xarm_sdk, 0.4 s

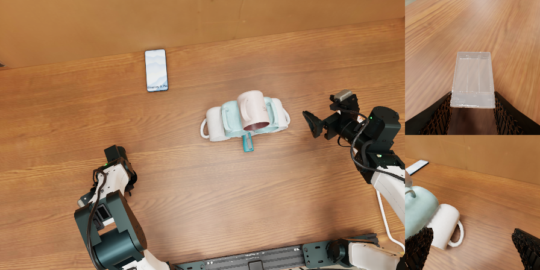R 423 -254 157, 80 33 -50, 38 -92 -1, 96. L 239 461 14, -38 70 -60, 88 47 0, 47. Camera 225 124 957, 20 -3 -98, -15 -99 0
right.set_servo_cartesian([422.9, -253.6, 157.2, -179.3, -59.9, 21.7])
right.set_gripper_position(843)
left.set_servo_cartesian([239.4, 461.1, 14.2, -179.9, -52.8, 117.9])
left.set_gripper_position(414)

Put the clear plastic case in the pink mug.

right.set_servo_cartesian([422.8, -253.5, 157.2, -179.3, -59.9, 21.7])
right.set_gripper_position(847)
left.set_servo_cartesian([242.7, 455.8, 20.1, -180.0, -52.0, 117.2])
left.set_gripper_position(18)
